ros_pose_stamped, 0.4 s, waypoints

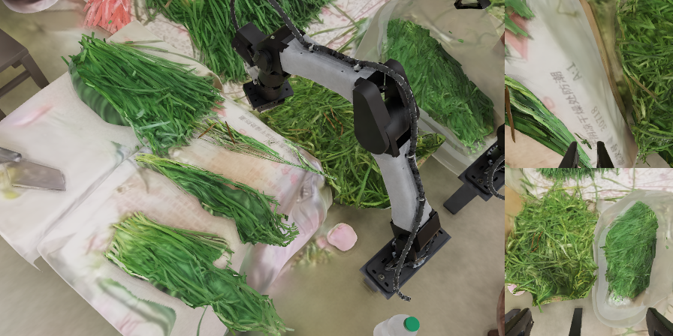R 277 -224 308, 46 -2 -89, 0 -100 2, 93. L 461 193 82, 16 -2 -99, -28 -96 -2, 18. Camera 18 606 941, 35 -29 -89, -65 -76 0
right_pose: {position: {x: 0.2771, y: -0.2239, z: 0.3078}, orientation: {x: 0.972, y: 0.000, z: 0.235, w: 0.010}}
right_gripper: {position: 0.0932}
left_pose: {position: {x: 0.4606, y: 0.1929, z: 0.0820}, orientation: {x: -0.987, y: 0.141, z: -0.078, w: 0.001}}
left_gripper: {position: 0.0175}

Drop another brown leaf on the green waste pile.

right_pose: {position: {x: 0.2771, y: -0.2238, z: 0.3079}, orientation: {x: 0.972, y: 0.000, z: 0.235, w: 0.010}}
left_pose: {position: {x: 0.4809, y: 0.2685, z: 0.0614}, orientation: {x: -0.982, y: 0.174, z: -0.071, w: -0.012}}
left_gripper: {position: 0.0187}
